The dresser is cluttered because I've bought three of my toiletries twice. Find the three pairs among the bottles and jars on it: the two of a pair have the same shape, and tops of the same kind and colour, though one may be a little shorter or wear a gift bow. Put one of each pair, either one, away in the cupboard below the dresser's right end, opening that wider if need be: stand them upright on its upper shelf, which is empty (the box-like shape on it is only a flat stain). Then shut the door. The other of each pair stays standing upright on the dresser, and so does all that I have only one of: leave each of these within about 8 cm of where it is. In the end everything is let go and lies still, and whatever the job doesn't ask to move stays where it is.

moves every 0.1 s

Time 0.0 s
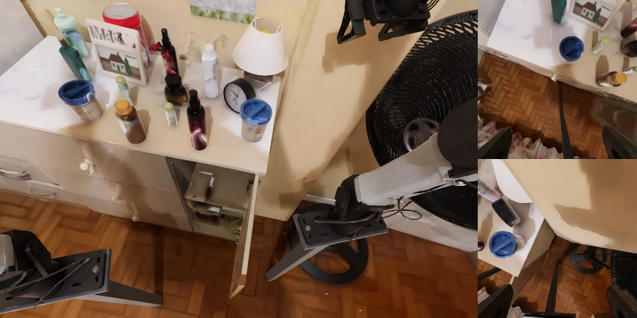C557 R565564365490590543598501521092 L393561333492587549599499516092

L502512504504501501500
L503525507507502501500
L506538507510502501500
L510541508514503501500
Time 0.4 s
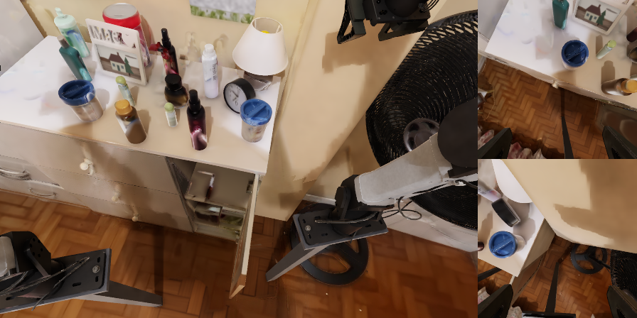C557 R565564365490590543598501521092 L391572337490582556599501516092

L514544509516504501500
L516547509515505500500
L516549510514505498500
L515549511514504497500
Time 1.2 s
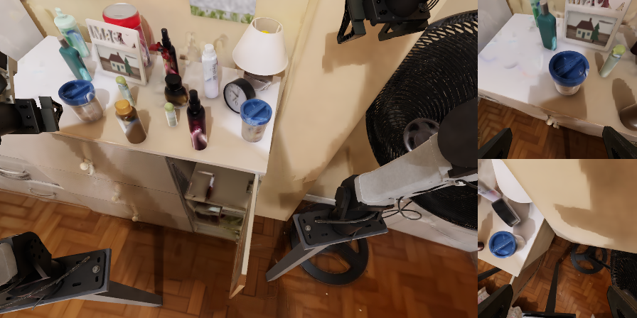C557 R565564365490590543598501521092 L396604347490556582600505509092

L512540518506503495500
L511540520504503495500
L508534524502502496500
L506530525500501496500
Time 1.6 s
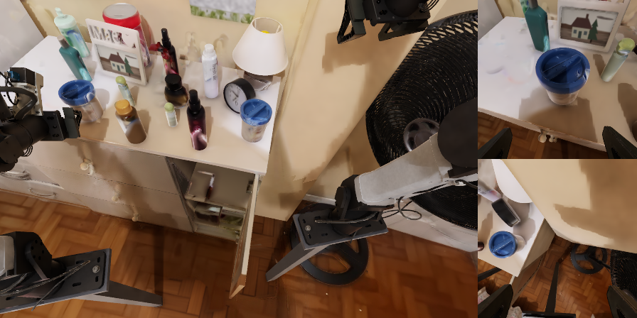C557 R565564365490590543598501521092 L398616355494551586600503505092

L504518517500500496500
L501505509500499497500
L500493507503499498500
L500490507504499498500
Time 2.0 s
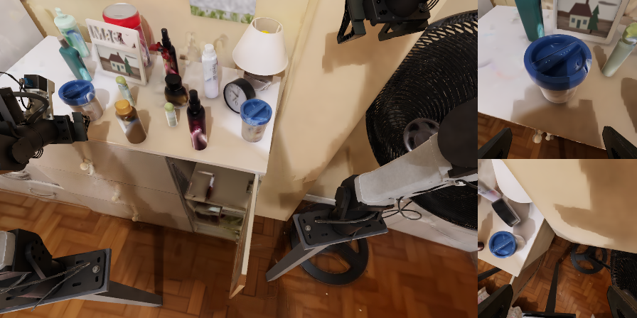C557 R565564365490590543598501521092 L398621357495554584600502505092

L500490507503499499500
L500491507503499499500
L500491507503500499500
L499492506
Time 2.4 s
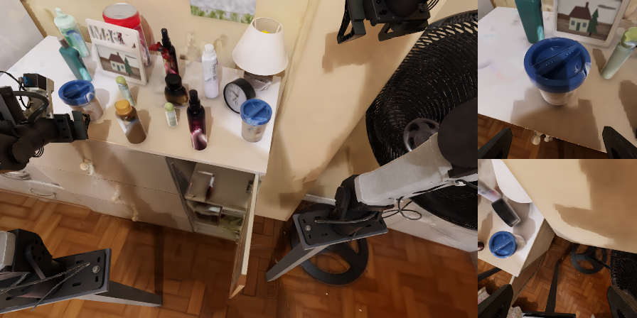C557 R565564365490590543598501521092 L399620357495553585600500505092

L499493505
L499496503
L499498501
hold
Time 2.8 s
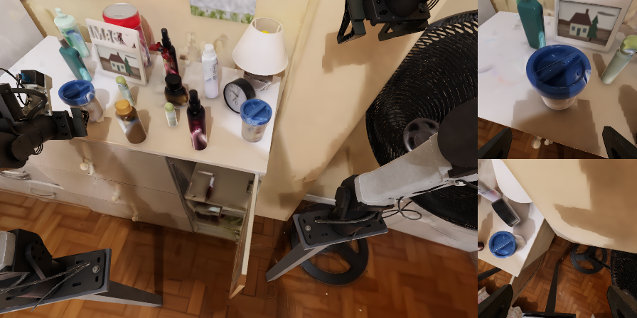C557 R565564365490590543598501521092 L398619358495551586600500506092

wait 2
L500506513
L500513526
L499522537
L500528539
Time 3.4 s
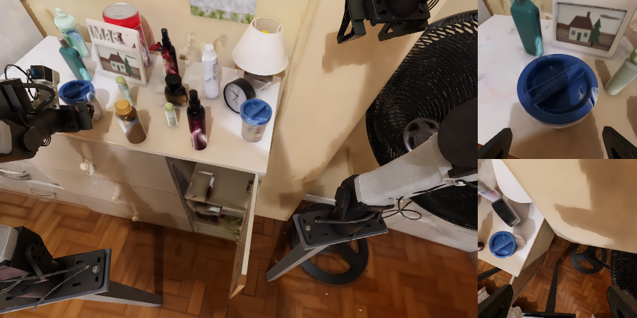C557 R565564365490590543598501521092 L398623368497550587600500504092

L499525534
L498522528
L498516519
L498513514
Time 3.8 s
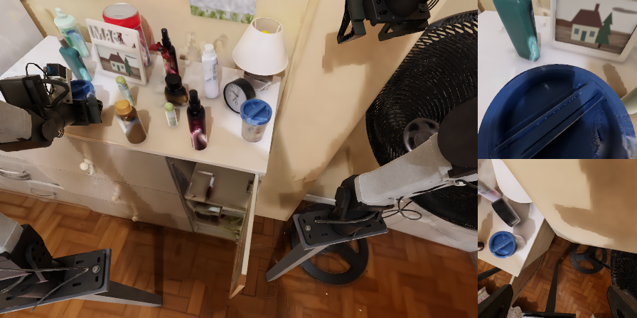C557 R565564365490590543598501521092 L398629378497550586600500504092

L499509507
L500506503
L500505500
L500505499
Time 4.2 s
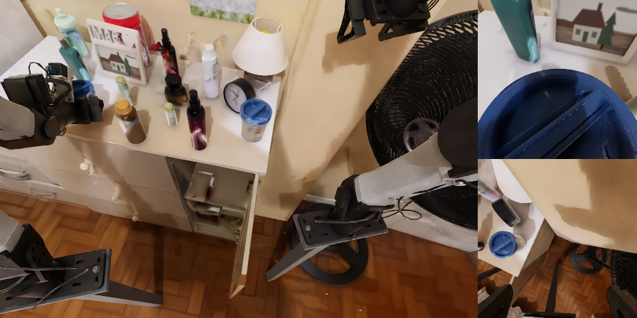C557 R565564365490590543598501521092 L398630379496550586600500504092

L500505499
L500505499
L500504499
L500503499
hold
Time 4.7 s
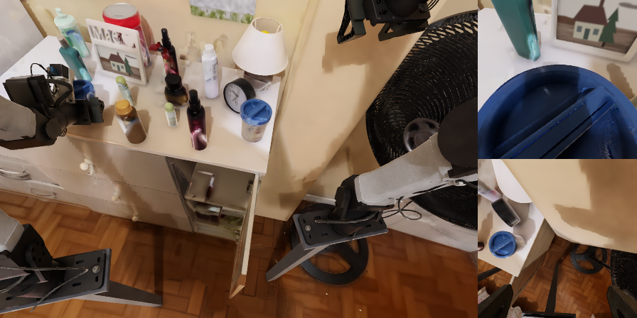C557 R565564365490590543598501521092 L397630379496551586600500505092

hold
hold
hold
L501500499500500500460
L501500500500500500460
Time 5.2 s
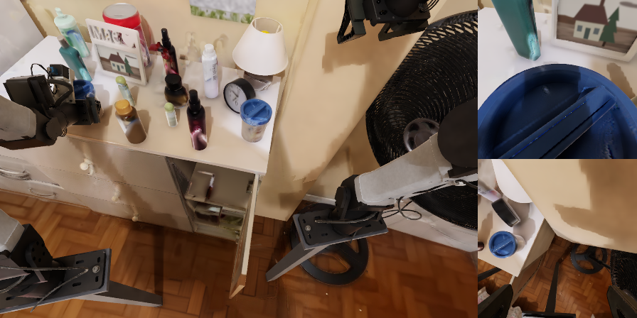C557 R565564365490590543598501521092 L397631379495551586600500505073

L501500499500500500460
L500500499500500500460
L500501499500500500460
L502484496
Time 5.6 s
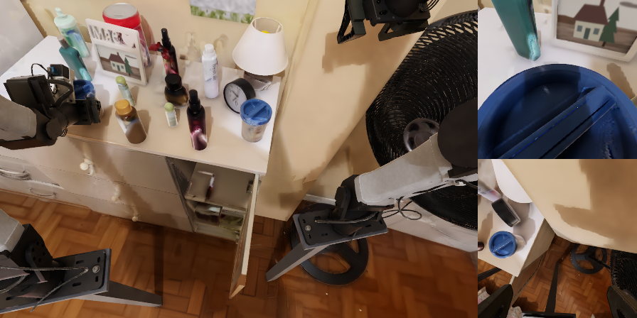C557 R565564365490590543598501521092 L398631379495551586600500505073

L503468492
L510456475499498500490
L515447462502497501490
L520457448503496501490
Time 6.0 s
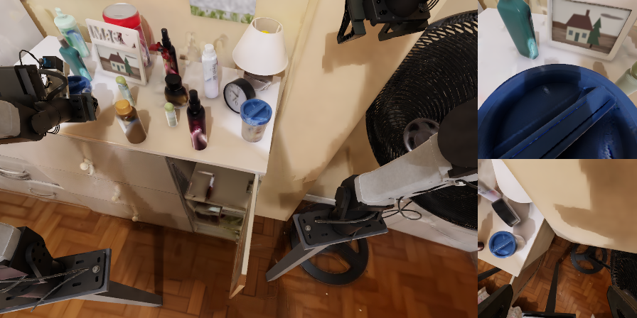C557 R565564365490590543598501521092 L402620370495555584600500506073

L521475440501495500490
L523494435498494500490
L523502435497493500490
L526507440498492500490
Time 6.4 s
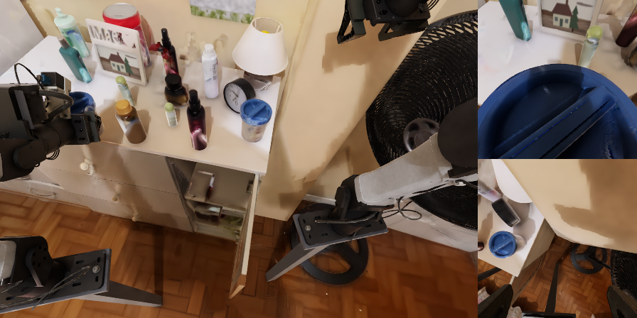C557 R565564365490590543598501521092 L413617349494558582600501506073

L528512445499491500490
L532520454498490500490
L533524461498488500490
L534530470499487500490
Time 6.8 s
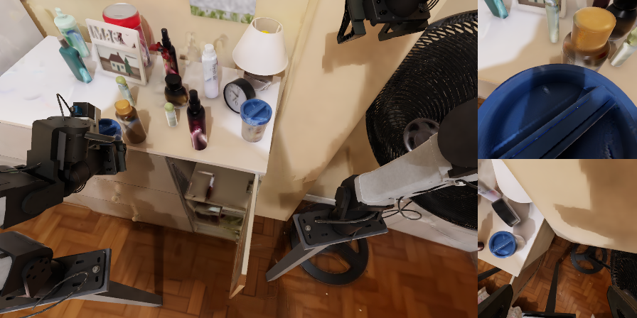C557 R565564365490590543598501521092 L431623335496561579600501504073

L531536476501486500490
L525541481503487500490
L521542484505488500490
L517542486506490501490
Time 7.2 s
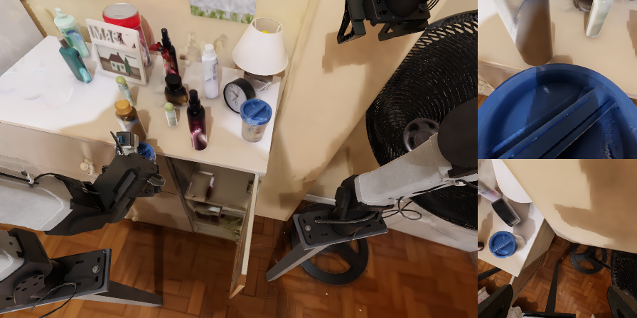C557 R565564365490590543598501521092 L447638328495561579600501506073

L516542487506493502490
L520541492507495501490
L527540496508497500490
L530543500509498500490
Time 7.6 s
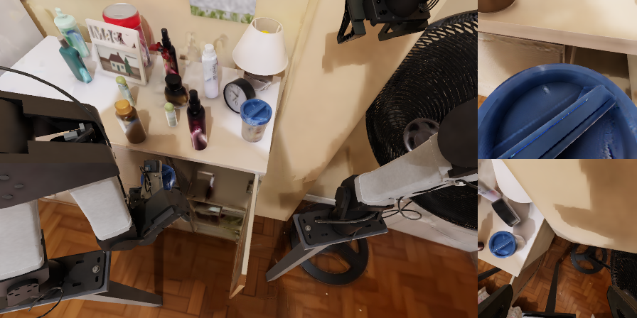C557 R565564365490590543598501521092 L458655325495558581600501505073

L530546503509499500490
L528547510508501501490
L527547515508502502490
L526546522507504505490
